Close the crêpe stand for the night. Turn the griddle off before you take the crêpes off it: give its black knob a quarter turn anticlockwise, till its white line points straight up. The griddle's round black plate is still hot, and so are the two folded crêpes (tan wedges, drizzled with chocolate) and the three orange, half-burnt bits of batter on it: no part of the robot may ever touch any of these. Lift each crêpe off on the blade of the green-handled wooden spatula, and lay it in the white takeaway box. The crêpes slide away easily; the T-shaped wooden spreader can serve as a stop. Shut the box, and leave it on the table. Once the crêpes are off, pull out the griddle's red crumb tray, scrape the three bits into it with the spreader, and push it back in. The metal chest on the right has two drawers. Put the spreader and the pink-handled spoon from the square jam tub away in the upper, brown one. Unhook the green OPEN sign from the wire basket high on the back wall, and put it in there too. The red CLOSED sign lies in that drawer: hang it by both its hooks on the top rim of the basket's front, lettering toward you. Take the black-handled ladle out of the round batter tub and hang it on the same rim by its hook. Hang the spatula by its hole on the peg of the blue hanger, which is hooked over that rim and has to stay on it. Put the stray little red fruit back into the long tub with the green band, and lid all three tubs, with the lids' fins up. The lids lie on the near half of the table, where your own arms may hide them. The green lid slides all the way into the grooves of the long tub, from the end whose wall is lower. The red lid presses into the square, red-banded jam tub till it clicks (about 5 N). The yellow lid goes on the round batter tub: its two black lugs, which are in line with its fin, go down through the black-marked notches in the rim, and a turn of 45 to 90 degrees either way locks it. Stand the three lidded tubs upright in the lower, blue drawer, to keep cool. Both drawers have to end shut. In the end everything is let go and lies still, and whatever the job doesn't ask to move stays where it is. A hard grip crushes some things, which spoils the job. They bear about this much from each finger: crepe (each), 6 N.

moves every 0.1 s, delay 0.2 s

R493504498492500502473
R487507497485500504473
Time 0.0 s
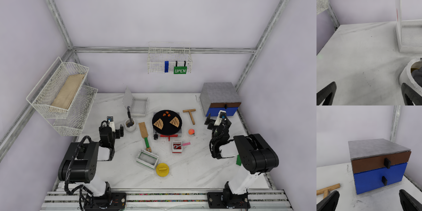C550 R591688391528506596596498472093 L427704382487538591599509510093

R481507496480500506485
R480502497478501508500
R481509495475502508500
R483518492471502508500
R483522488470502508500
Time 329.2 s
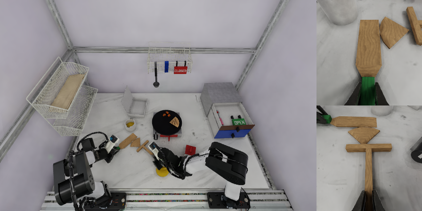C550 R491722340442562552567500574012 L438721349551566555574499432018

R494501505 L498501498498498502490
R493501504 L498501498498499502490
R493501504 L498502498
R495501504 L498502498
R497501503 L498502498
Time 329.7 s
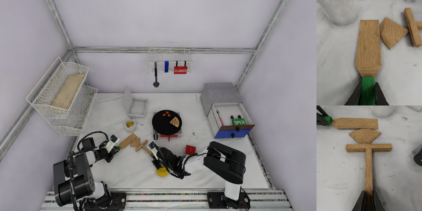C550 R489722341441562552566501575012 L438720349550567555574499433018

R499501502 L498502498
R499501502 L499503498
R499501502 L499503498
R500501502 L499503498
L500503498
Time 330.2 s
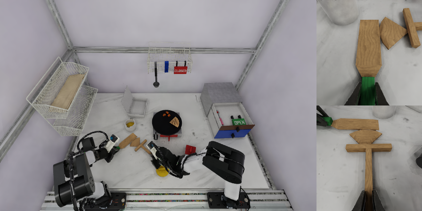C550 R488722342441562552566501575012 L438720349550567555574500433018

R501502501 L500503498
R501501500 L500503497
R501500500 L500503497
R501499500 L501503497
R501497500 L502503497
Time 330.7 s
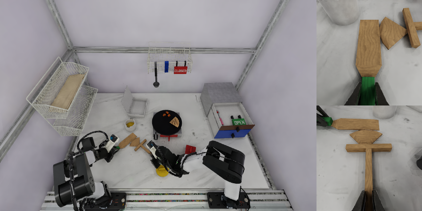C550 R488721342441562551566501575012 L438720349550567555574500433018

R501496500500500498490 L501503497
R501495500 L501502497
R502494500 L501502497
R502493499499500499490 L502502497
R502493499 L502502497
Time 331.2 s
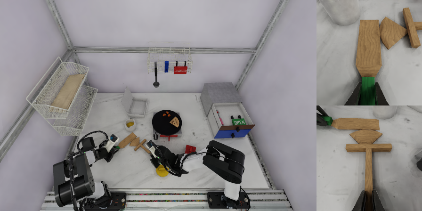C550 R487721342441563551566501575012 L437720350549567556575501433018

R502492499 L501502497
R502491499499500499490 L501502497
R502490500 L501502497
R502489500 L502502497
R502488500 L502502497
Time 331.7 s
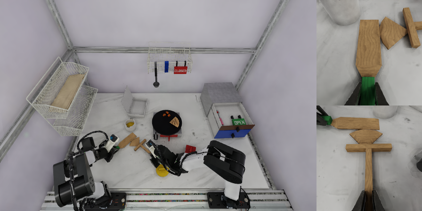C550 R487721342443565550566500575012 L437720350549567556575501433018

R502488500 L502502497
R502487500500500500490 L501502498
R501486500 L501502498
R501485500 L501502498
R501484500 L501502498
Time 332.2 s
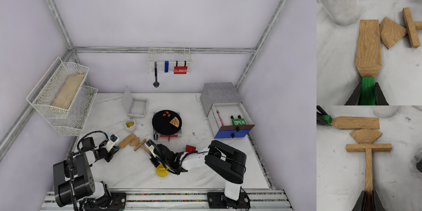C550 R487720342443566549566500575012 L437720349549567556575501433018

R501484501 L501502498
R500483501501501501490 L501502498
R499482501 L501501498
R499481502 L501501499
R498480502 L501501498
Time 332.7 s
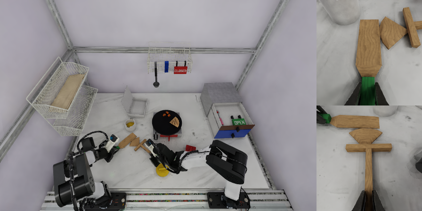C550 R487720342445568548566500576012 L437720349549567555575500433018

R498479502501501503490 L501501499
R498479502501501503490 L501501499
R498479502502501503490
R498480502502501504490
R498480502502501504490
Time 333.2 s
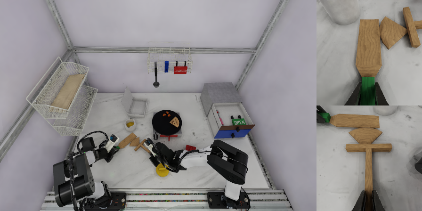C550 R487719342446570547565500576012 L437720349549567555575500433018

R498480502502501504490
R498480503503501504490
R497481503503501505490
R496485503503500505490
R496492502502500503490
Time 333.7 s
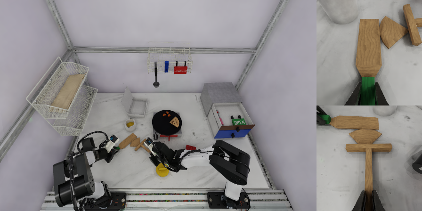C550 R488716342446569547565500576012 L438720349550567555574499433018

R497497501
R498499501
R498499501
hold
hold
